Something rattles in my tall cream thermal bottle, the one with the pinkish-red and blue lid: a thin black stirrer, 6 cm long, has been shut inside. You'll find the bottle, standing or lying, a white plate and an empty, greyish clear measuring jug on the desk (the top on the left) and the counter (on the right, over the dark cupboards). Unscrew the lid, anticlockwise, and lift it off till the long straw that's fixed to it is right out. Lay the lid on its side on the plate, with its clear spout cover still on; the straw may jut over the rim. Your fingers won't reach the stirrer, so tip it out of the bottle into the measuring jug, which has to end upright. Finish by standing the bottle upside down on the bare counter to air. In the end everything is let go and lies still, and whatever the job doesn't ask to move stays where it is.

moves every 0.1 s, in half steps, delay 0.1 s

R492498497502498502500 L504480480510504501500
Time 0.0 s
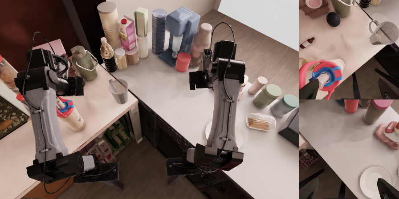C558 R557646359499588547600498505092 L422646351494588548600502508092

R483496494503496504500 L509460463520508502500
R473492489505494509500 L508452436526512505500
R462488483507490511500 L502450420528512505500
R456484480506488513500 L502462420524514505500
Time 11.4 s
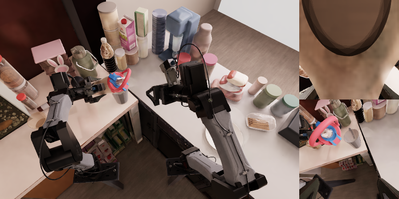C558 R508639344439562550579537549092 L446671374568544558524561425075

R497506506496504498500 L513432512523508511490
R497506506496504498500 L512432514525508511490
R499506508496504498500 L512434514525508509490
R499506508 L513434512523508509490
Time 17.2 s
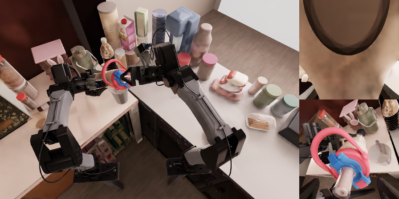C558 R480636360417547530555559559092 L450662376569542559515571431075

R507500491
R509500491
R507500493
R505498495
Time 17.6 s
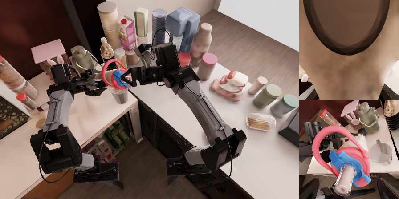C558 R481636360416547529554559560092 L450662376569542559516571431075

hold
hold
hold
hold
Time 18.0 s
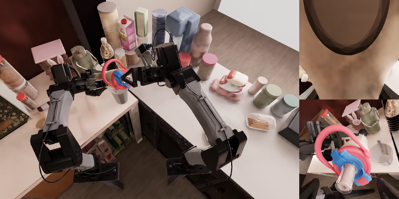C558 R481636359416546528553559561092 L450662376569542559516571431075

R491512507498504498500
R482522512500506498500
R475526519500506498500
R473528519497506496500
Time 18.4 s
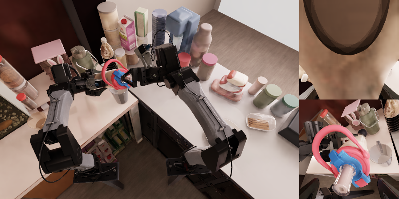C558 R480638360416546530553557562092 L450662376569542559516571431075

R471526519496506498500
R469530520494506497500
R472526515492506497500
R474520511492506497500
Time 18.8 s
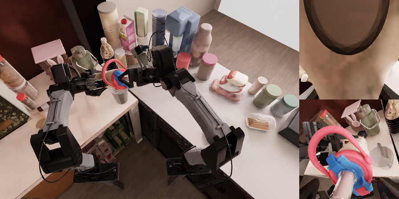C558 R477639361416546530554557562092 L450662376569542559516571431075

R477516509495508493500
R477512509495510491500
R478512513498516486500
R480506518500522482500
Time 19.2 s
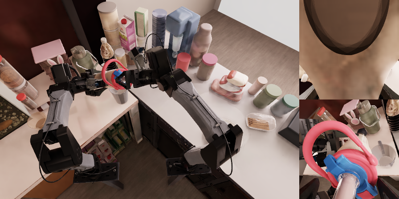C558 R474642360419550530557556560092 L450662376569542559516571431075

R483498522504526480500
R485496526506528481500
R485496526506526483500
R487498527504522486500
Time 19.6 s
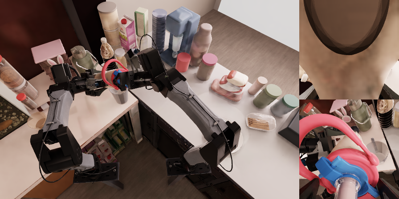C558 R473644361428558538568548555092 L450662376569542559516571431075

R489496523503518492500
R490494519502512496500
R490490515502510498500
R490488513502508500500
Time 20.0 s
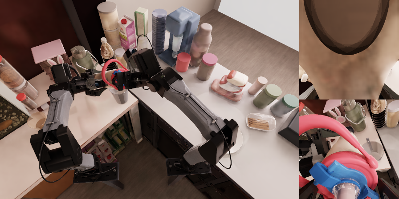C558 R472644362432561541572545553092 L450662376569542559516571431075

R490488515502506500500
R490490513502506500500
R493492509
R496496503
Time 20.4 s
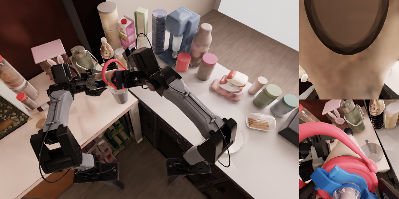C558 R472644363433561543574544551092 L450662376569542559516571431075

R498496504
hold
hold
hold
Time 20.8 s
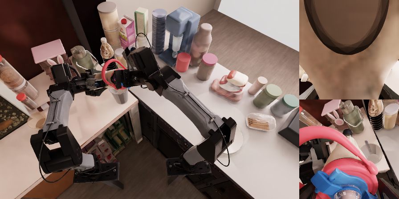C558 R471643364434561544574544551092 L450662376569542559516571431075

hold
R498498500500500502478
R498498500500500502478
R500500500500500500485
R500500500500500500485
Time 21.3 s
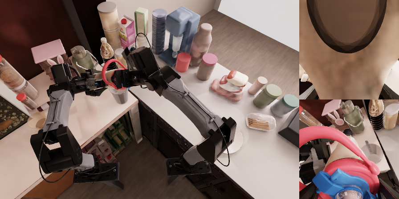C558 R471643364433560544574544551086 L450662376569542559516571431075

R500500500500500500485
R500500500515486490490
R500500500533472480490
R500500500561446459490
R500500500586426442490
R500500500603412432490
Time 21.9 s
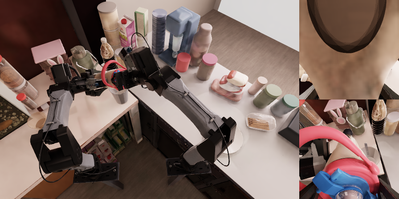C558 R471643364433560544567523570086 L450662377569542559516570431075

R502502500610404427490
R504502500614402424490
R504502500617402422490
R506502503619402422490
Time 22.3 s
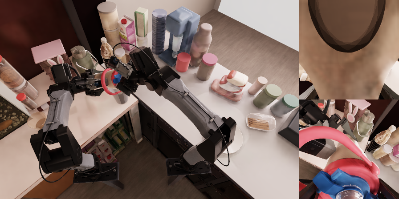C558 R470643363433560543525463590086 L450662377569542559517570430075

R505502505619402422490
R505504505619402422490
R505502505619402422490 L502498498504504502490
R512498501586430442490 L502498498505504505490
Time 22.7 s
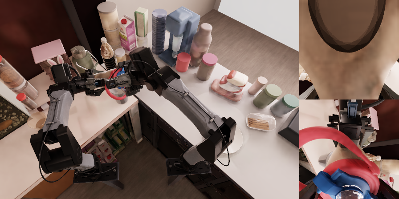C558 R470643363432560543467423554086 L449662377568543560519569430075

R516496500555458462490 L504496499506504503490
R523486495531478480490 L511492495504506500490
R529476492519490490490 L511494495504506500490
R527476493513496496490 L511492495
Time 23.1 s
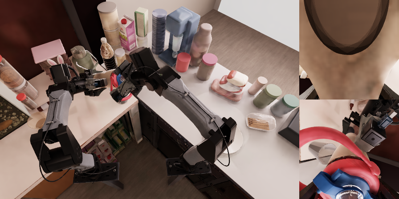C558 R471643361433562541446421531086 L449663377568543560516571431075

R522476499510498499490 L506494499
R518478504510500501490 L500496500
R518478504508502501490 L498496500
R518478504508502501490 L498496500
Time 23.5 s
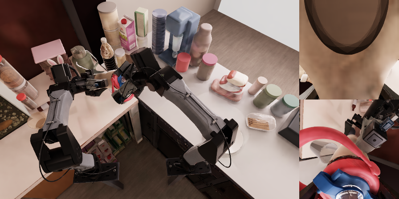C558 R472643360433562541445422529086 L450663376569542559515571431075

R518478504508502501490 L498496500
R515480506508502501490
R513480506508504501490 L496498501
R511484507506504501490 L496498501
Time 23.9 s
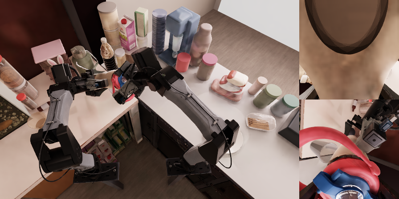C558 R473642360432561541445421527086 L450662376570542558515571431075

R509488509506504501490 L496498501
R505498507 L496498501
R491506493 L494500501
R487510488496494500490 L494502501
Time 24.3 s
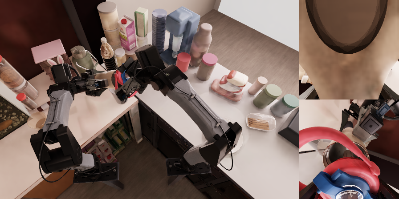C558 R476639363435559547446420526086 L450662376570542558515571432075

R489510491496496501490 L496502501
R489510491496496501490 L496502501
R489510491496496500490 L496502501
R491512491494496499490 L496502501
R495512493494498499490 L498502502
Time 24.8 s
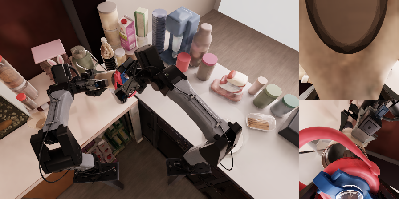C558 R475639362434559547446420525086 L450662376569542559515572432075

R497512496 L498502502
R498512498 L498502502
R498512498 L498502502
R498510500 L498504502
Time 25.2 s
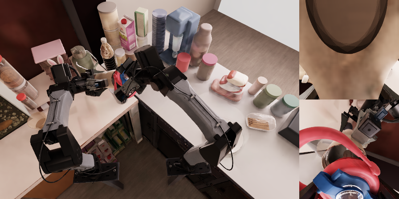C558 R475639362434559546446420526086 L450662376569542559515572432075

R498510500 L498502502
R498508500
R500506500
R500504500
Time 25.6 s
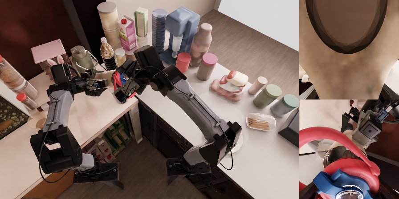C558 R475639362434560545446420527086 L450662376569542559515571432075

R500504502
hold
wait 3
R522484489494506503490 L482516514
R541466475487512508490 L463534526
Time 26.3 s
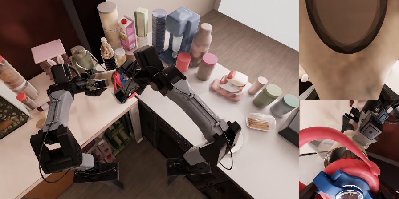C558 R475641361434561544445421529086 L450662376568543559515571431075

R537460478493510511490 L467532524
R545430475492518519490 L458538531
R554418470485524524490 L451532534506502503490
R559410467480530530490 L447536540506502501490
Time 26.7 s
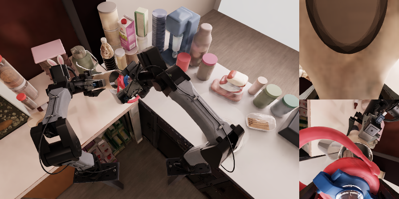C558 R480639357436565541450424541086 L444668380569543558517569429075

R559414467478534532490 L445538538506502501490
R552418470476534533490 L453534535508504501490
R548420472473534535490 L458532531508506501490
R561438477482532532490 L471522523505506505490
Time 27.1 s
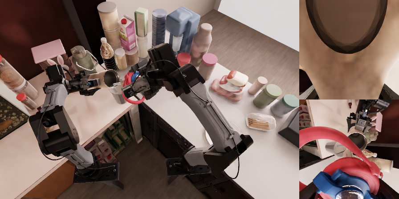C558 R489632352436565541466428561086 L436674385568544559517569429075

R577456479490528529490 L482512514503504508490
R587472481495524524490 L493506509503504510490
R585494480493522521490 L493508509501502512490
R578510486493520521490 L493512507496500516490
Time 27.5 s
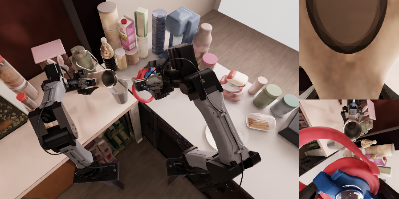C558 R503629351437560549487430570086 L434674387567545559514570430075

R574516489493520521490 L493512507494500515490
R571516493495522524490 L495512509494500517490
R567516498499522524490 L499510510494500519490
R555514497499518522490 L499514508494500517490
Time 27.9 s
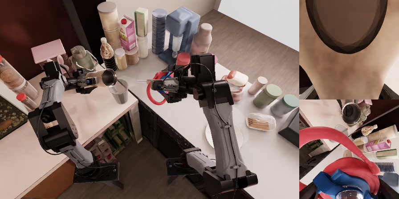C558 R517636352441558556506434575086 L433674387563552558511567427075

R552516500499518522490 L497514508494500517490
R554518505501518524490 L495512507492500519490
R550516504503518521490 L495510507494500517490
R550518502503518521490 L495510509496500520490
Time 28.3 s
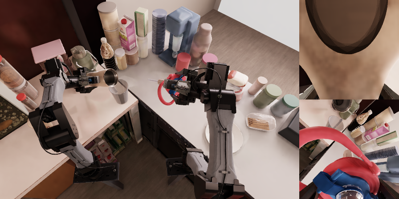C558 R528643354444555562524439575086 L433673387558559556508565424075

R554520503505518523490 L493514507492500519490
R554520503505518521490 L493512507492500517490
R552522500505518521490 L491512511494500517490
R555520499508518519490 L491516511494500519490
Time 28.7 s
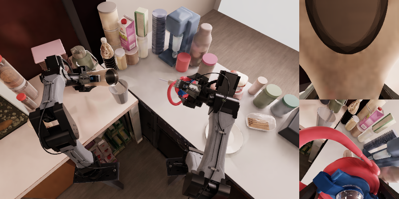C558 R540650356449550570541444571086 L432673387553564555505563422075

R555520499510518519490 L491520511492500519490
R555520495510518517490 L491520511492500519490
R558522491510520517490 L489520511492498517490
R556520491512520516490 L489520511492498517490
